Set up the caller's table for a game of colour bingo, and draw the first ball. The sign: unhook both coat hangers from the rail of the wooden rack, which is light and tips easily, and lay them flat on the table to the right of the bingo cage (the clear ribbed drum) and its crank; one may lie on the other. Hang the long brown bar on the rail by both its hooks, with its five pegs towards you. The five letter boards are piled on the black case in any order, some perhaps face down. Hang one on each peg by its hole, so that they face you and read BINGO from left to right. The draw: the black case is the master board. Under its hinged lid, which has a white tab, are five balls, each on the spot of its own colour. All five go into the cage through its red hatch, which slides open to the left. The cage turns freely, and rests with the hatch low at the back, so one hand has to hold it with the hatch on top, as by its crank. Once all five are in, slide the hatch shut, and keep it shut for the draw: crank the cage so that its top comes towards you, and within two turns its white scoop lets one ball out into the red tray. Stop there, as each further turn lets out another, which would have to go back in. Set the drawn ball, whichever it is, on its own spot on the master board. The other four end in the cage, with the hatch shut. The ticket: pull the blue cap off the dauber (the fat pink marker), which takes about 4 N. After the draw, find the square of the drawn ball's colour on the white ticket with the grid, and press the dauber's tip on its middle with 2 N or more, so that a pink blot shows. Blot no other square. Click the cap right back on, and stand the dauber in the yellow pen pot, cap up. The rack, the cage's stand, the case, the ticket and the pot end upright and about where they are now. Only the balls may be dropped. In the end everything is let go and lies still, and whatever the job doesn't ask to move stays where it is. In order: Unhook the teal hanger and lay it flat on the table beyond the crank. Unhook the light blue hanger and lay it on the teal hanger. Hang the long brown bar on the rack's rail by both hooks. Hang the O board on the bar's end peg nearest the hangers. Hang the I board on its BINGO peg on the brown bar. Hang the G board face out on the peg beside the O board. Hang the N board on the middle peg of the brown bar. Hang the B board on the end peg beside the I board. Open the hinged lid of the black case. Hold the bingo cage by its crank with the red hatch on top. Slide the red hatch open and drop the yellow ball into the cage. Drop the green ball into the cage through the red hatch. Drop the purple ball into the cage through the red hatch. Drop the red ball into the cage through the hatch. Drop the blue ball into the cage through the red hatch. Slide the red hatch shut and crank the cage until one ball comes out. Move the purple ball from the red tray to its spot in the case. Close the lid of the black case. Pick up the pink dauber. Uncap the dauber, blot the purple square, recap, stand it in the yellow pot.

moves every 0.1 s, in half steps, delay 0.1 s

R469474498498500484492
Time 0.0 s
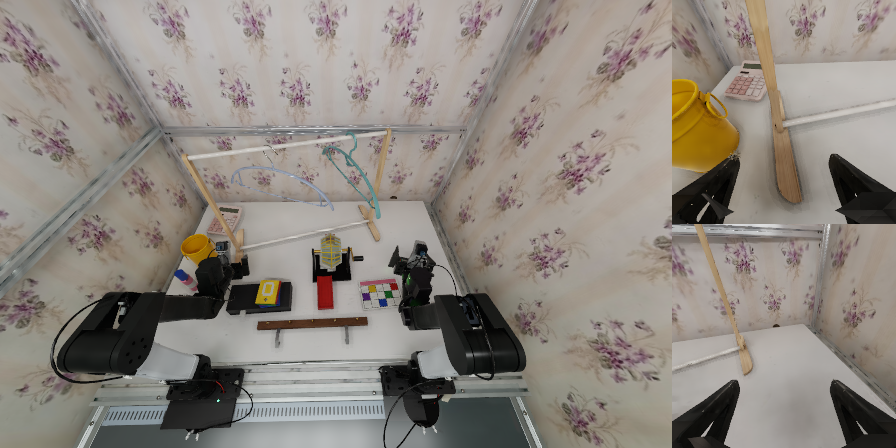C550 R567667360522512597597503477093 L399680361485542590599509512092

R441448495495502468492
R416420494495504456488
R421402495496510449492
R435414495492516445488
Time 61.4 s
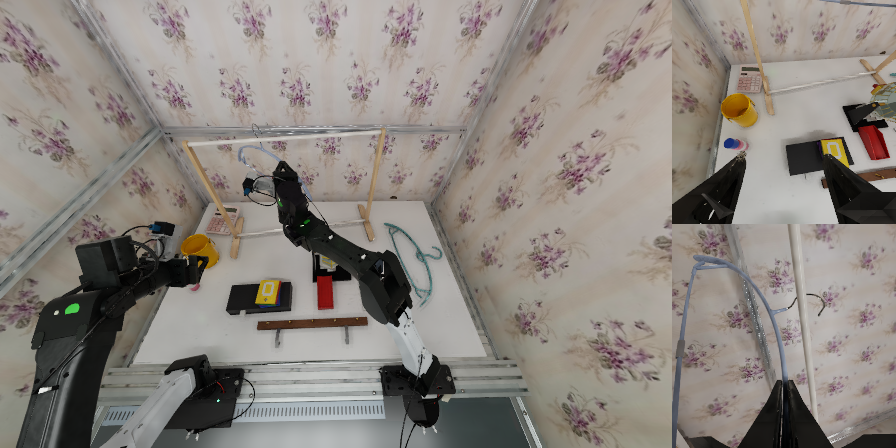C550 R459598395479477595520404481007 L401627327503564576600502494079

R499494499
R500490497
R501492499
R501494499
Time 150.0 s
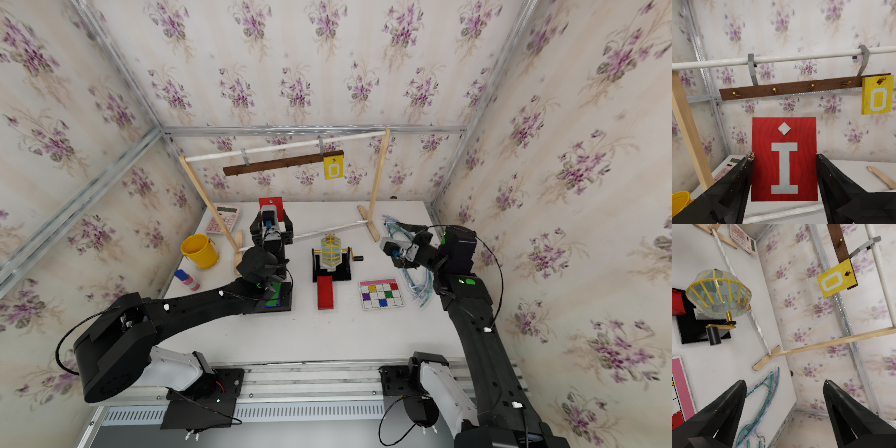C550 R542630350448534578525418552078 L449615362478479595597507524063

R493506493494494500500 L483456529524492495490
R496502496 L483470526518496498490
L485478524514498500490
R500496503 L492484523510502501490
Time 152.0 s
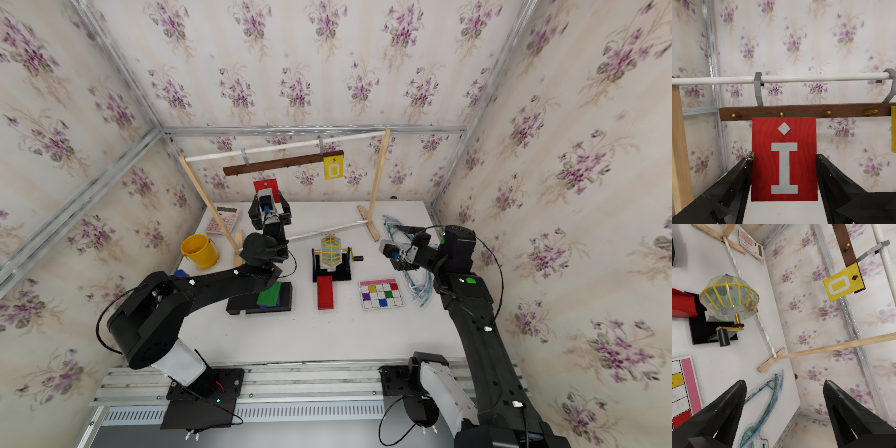C550 R540631348445536575523420555078 L446609372473467591596502529063

L497500500
L499500499
hold
hold
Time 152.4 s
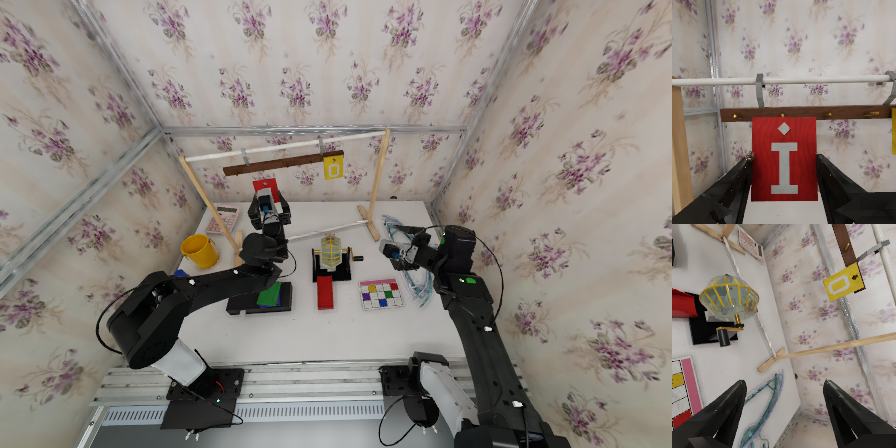C550 R541631348445536576523420555078 L446608372473467590596501529063

hold
L495494514
L490490527497500500490
L486486540
L489492545494502500490
L496504544493504502490
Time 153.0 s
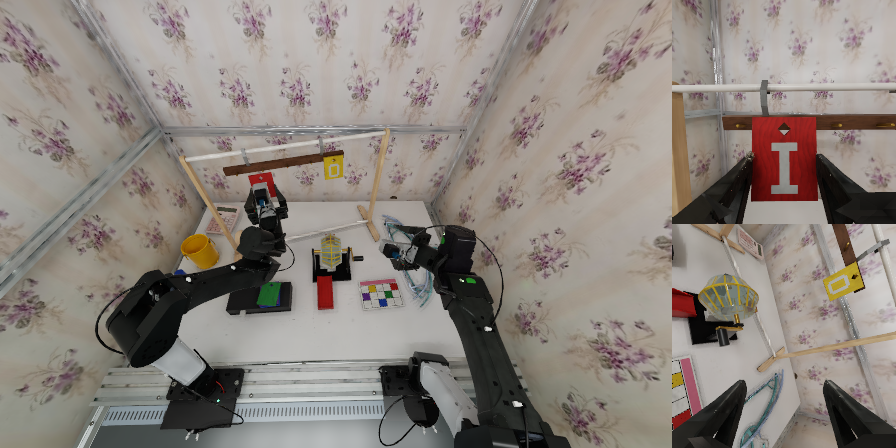C550 R541631348445536576523420555078 L443605375471466589595499531063

L502514541492506503490
L505520535492506503490
L505520532493504502490
L505518530494504500490
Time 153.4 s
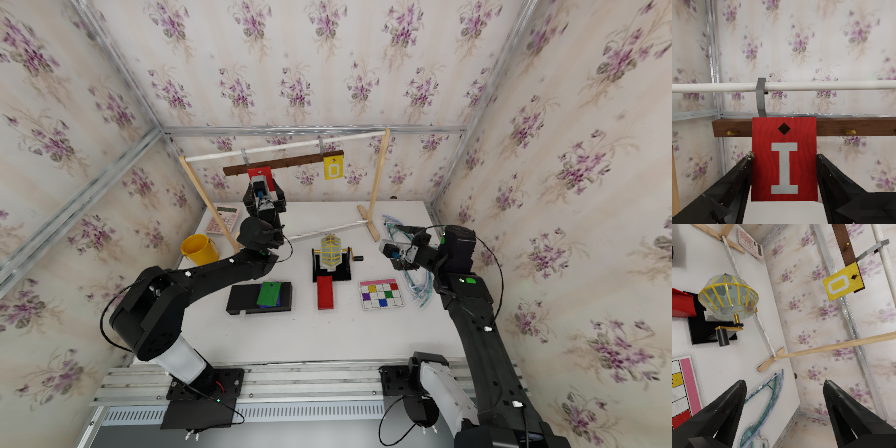C550 R541631348445536576523420555078 L441604380471467590595500531063

L502516527
L502514524
L500512523
L502512521
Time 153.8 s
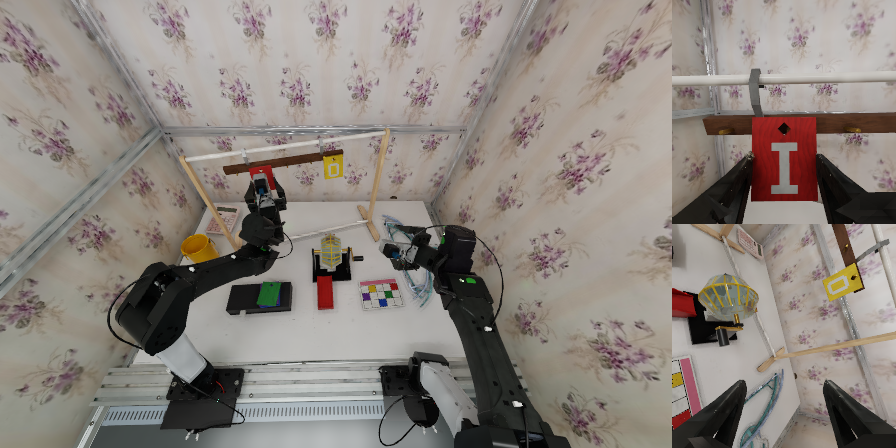C550 R541631348445536576523420555078 L441606384471468590595501531063

L502512521
L503512517
L503510511
L503510508
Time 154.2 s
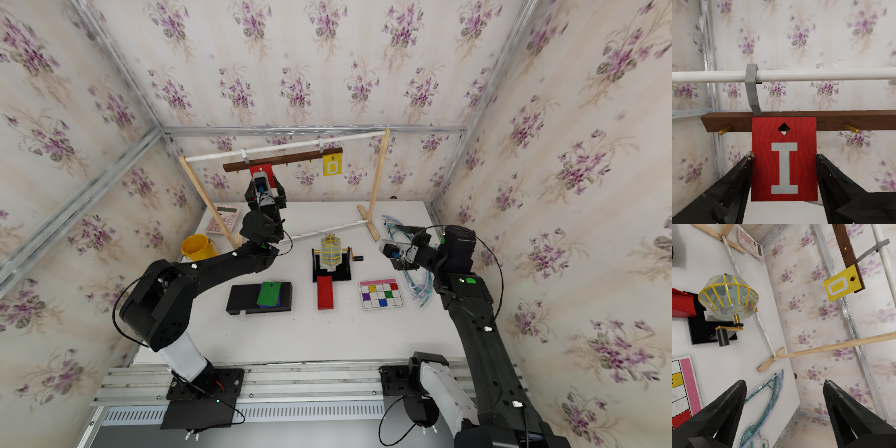C550 R541631348445536576523420555078 L440606386471468590595500530063

L504510507
L504510507
L504510507
L503510506
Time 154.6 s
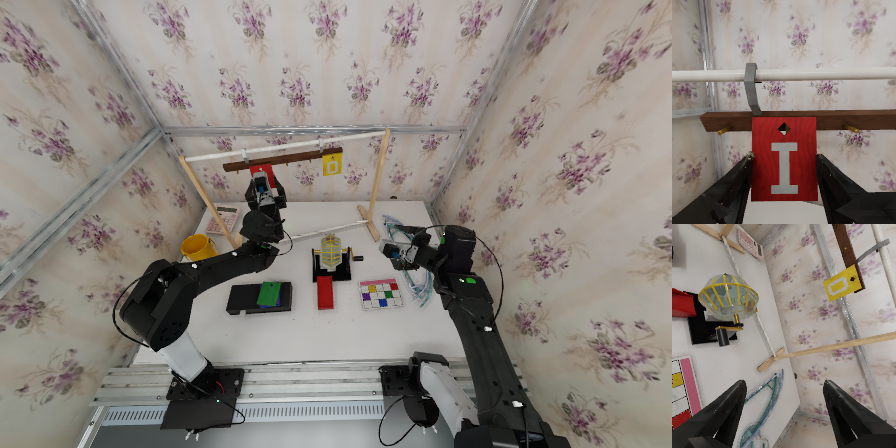C550 R541631348445536576523420555078 L441606386472468590595500530063

L503508506
L500506503
hold
hold
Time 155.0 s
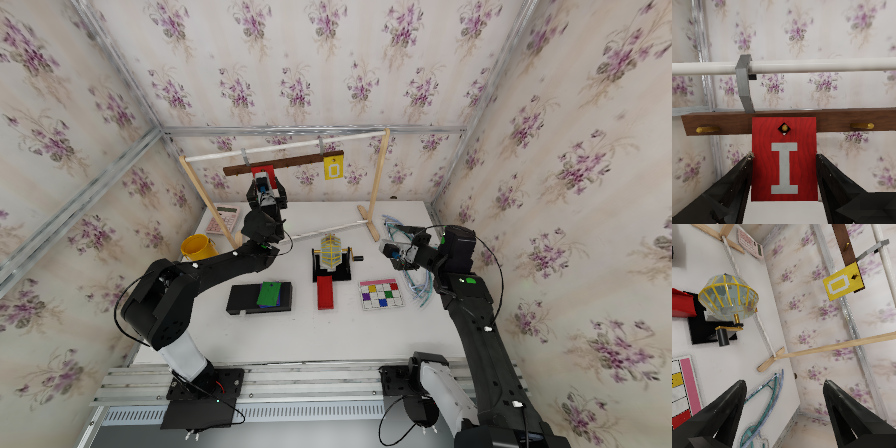C550 R541631348445536576523420555078 L441608387473470591596502529063

L500496497
L499496499
L499496499
L499496499
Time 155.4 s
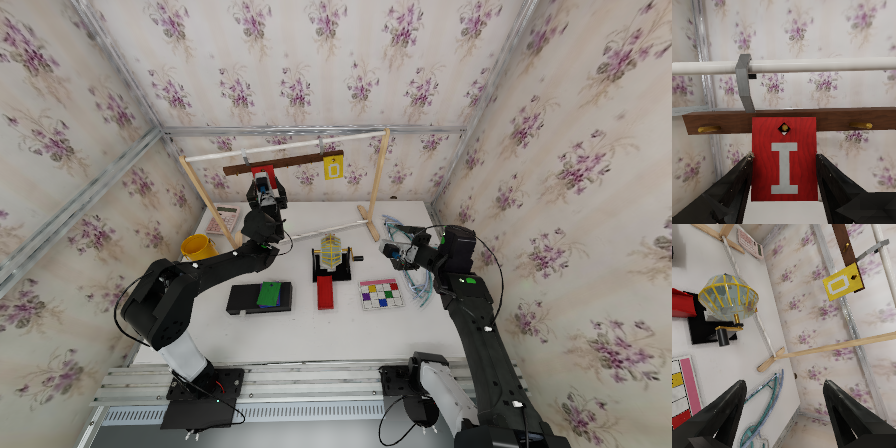C550 R541631348445536576523420555078 L441608387473470591596502529063

hold
hold
L500496497
hold
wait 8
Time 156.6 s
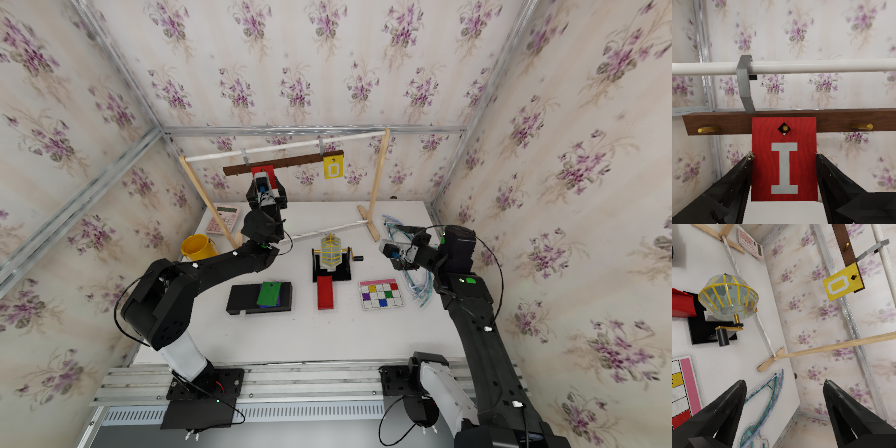C550 R541631348445536576523420555078 L441608387472469591596501529063

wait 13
L499500501500500500514
L500500500500500500511
L500500500500500500508
hold
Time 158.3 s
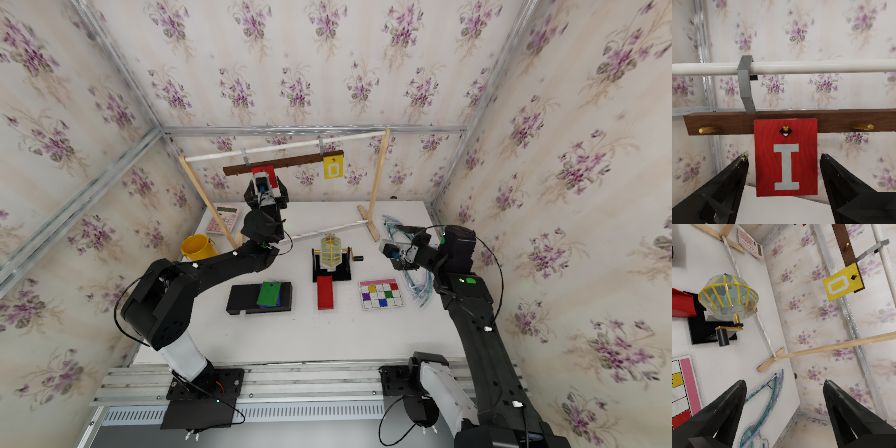C550 R541631348445536576523420555078 L441608387472469591596501529074

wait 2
L505494477
L512486456
L515484430497500500506
L519486412494502500506
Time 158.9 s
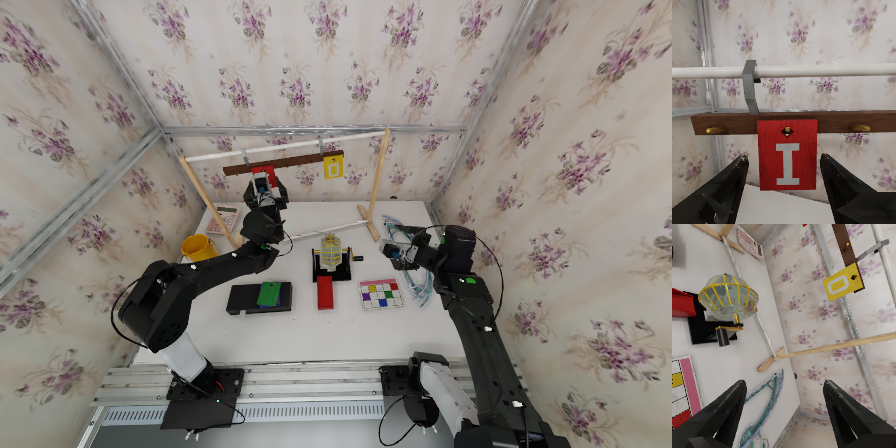C550 R541631348445536576523420555078 L441607386472469591595501530074

L512496431493500502500
L502524441479502502500
L498554448465504505500
L498582445451508505500
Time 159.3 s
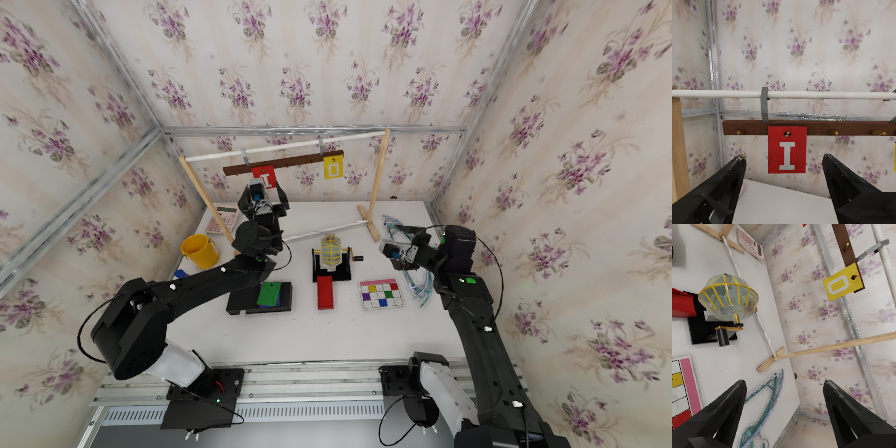C550 R541631348445536576523420555078 L443602372473471592596499528079

L499592443445510502500
L498606448438510501500
L496622449434512502500
L495634448431512505500
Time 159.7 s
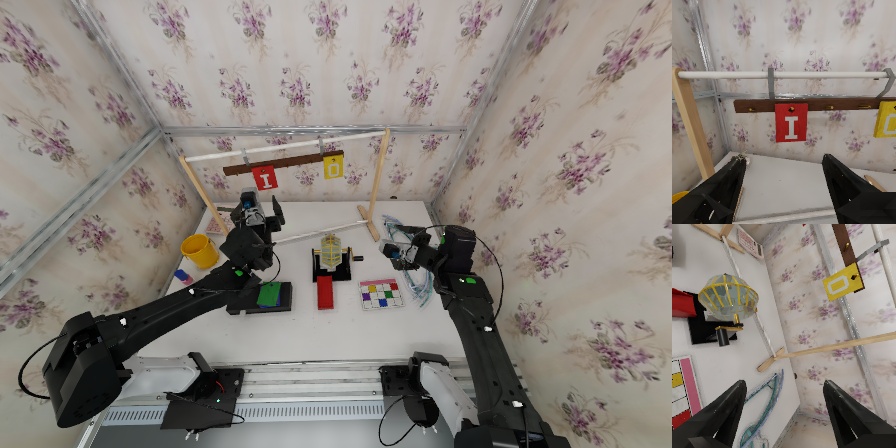C550 R541631348445536576523420555078 L442607362478490597598500522079

L495638445431512505500
L498638439431514505500
L498632436429516504500
L496620432432516501500
